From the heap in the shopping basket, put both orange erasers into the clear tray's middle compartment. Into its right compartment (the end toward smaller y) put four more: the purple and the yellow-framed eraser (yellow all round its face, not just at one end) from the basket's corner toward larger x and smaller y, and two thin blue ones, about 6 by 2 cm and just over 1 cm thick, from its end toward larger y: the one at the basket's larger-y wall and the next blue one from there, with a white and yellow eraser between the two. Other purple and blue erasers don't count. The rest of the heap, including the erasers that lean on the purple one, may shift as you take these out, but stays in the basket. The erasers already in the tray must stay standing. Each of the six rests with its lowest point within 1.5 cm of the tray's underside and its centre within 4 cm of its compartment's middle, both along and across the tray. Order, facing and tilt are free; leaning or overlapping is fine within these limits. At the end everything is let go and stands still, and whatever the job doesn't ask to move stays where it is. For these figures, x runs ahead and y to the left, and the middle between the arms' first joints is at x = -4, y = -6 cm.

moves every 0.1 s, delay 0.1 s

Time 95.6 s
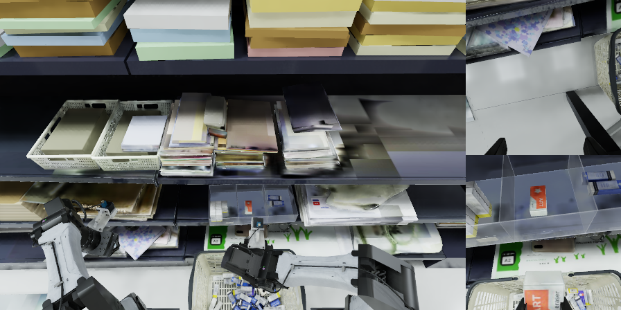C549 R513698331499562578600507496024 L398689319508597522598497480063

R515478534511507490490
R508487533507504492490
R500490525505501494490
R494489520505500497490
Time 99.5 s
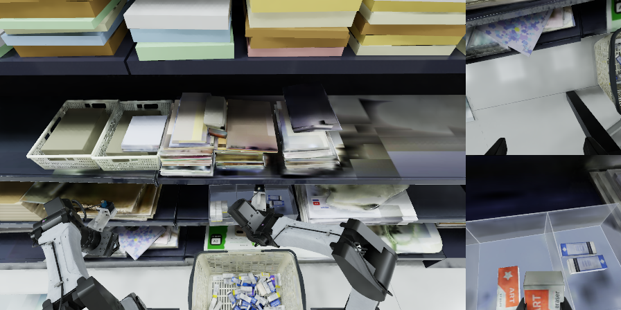C549 R522698362515559579599493487024 L398689319508597522598497480063

R493533504475492502490
R493529501476493503490
R493527499476494503490
R494523495479494503490
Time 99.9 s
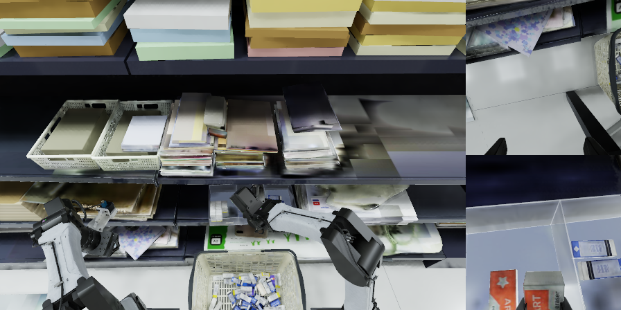C549 R521705367512574566599491491024 L398689319508597522598497480063

R495519493483495503490
R495514491488495503490
R494510491491496503490
R494507493494497503514
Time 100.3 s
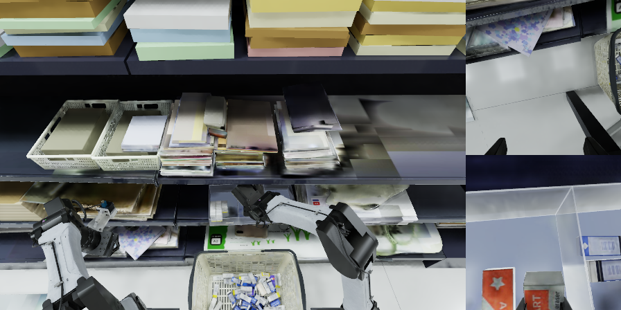C549 R522709367510582556599491495024 L398689319508597522598497480063

R494505495495498503514
R494505496496498503511
R495505496496498503500
R495506495496498503500
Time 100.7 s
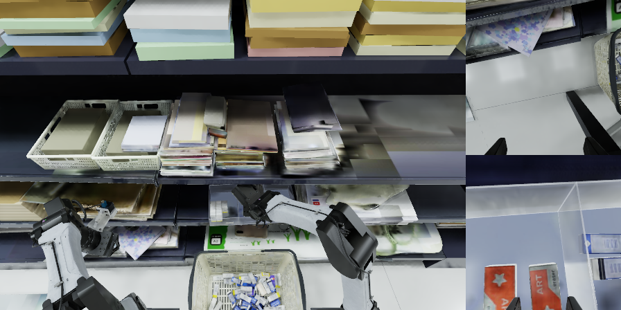C549 R521709367510583555600491496037 L398689319508597522598497480063

R495506495496498503500
R496505497498499502500
R496503500500499502500
R496503500
R496503500
R497503499
R497504499
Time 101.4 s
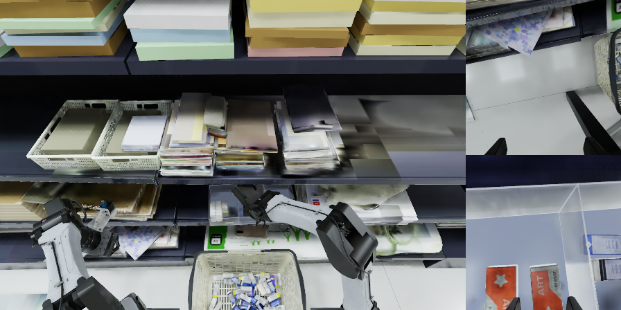C549 R521709367509583556600492496037 L398689319508597522598497480063

R498504498
R498504498
R498504497
R498504497
R499504497
R499504497
R499504497
R499504497
R499504497
R498490494504501503500
R498475491511502504500
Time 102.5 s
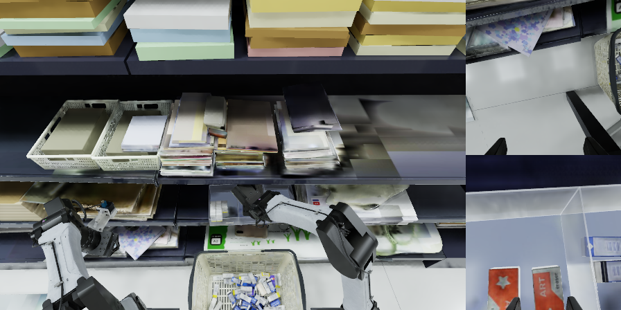C549 R521709367509582556600492496037 L398689319508597522598497480063

R499468489517503504500
R496461489522504505500
R495460489525505506500
R496462489526505506500
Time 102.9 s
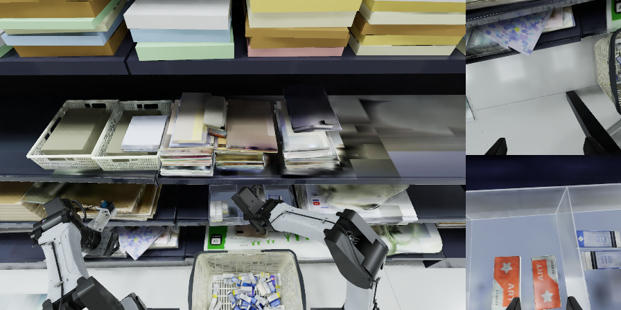C549 R521704364509575566600493495037 L398689319508597522598497480063

R497459484525506506500
R497453481525507507500
R497454467520506506500
R500461453513506504500
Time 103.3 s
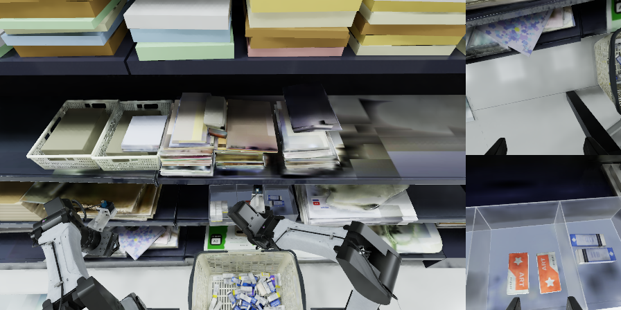C549 R519696357509559580600496492037 L398689319508597522598497480063

R506497451506505502500
R513533455501505500500
R521565468494504500492
R520579476490502502492
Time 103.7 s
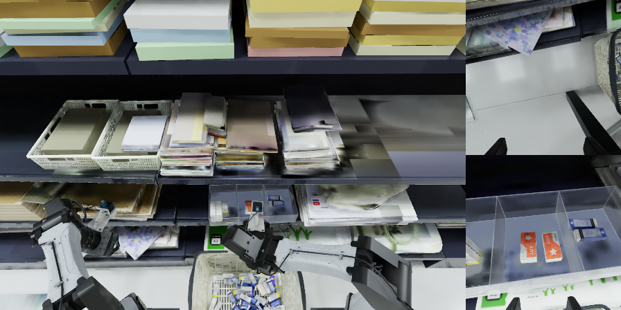C549 R518696343508554583600497492036 L398689319508597522598497480063

R515579483489501504495
R511576484489499507500
R507572484488497507500
R506571482486496507500
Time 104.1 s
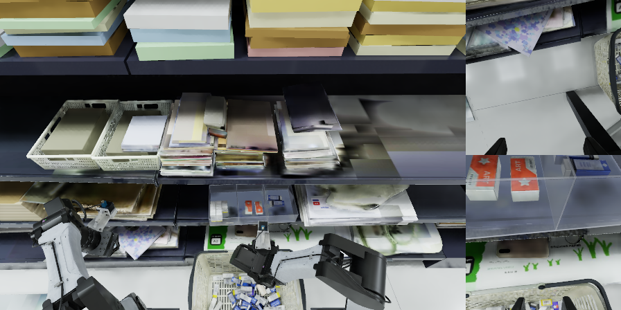C549 R526722336512563577599491492030 L398689319508597522598497480063

R505571481484495507500
R505572479482494506500
R505574476483493505500
R504574475484492504500
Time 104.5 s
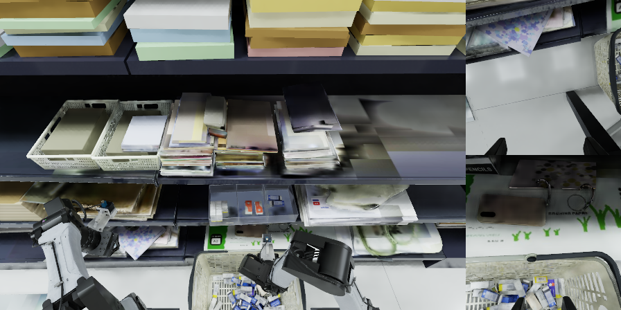C549 R531745330510574566599490497030 L398689319508597522598497480063

R504575474486491504500
R503574474488491503500
R502574475490491503500
R499573477493492504500
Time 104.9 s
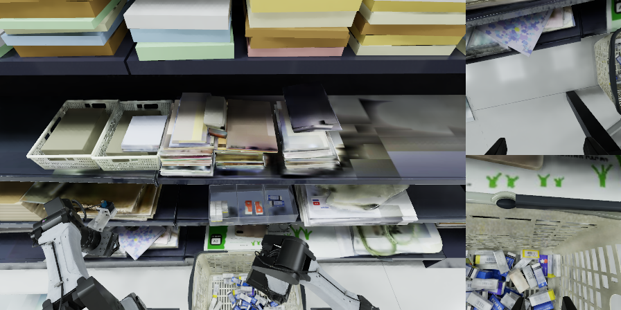C549 R538771322509583555599486505030 L398689319508597522598497480063

R496571479495492505500
R497570478496493504500
R500559483495496504500
R502548487495498504500
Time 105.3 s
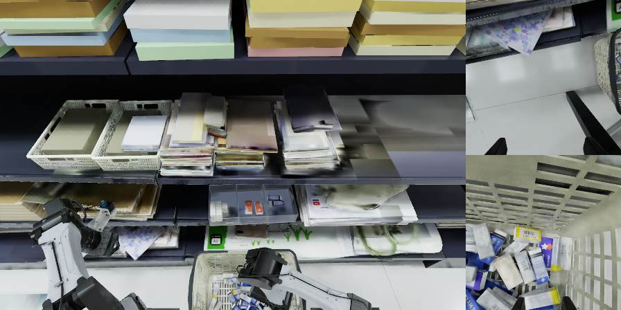C549 R540795315506585552598486512030 L398689319508597522598497480063

R501533491495500505500
R501526492494501505500
R501518493495501504500
R501514494495501503500
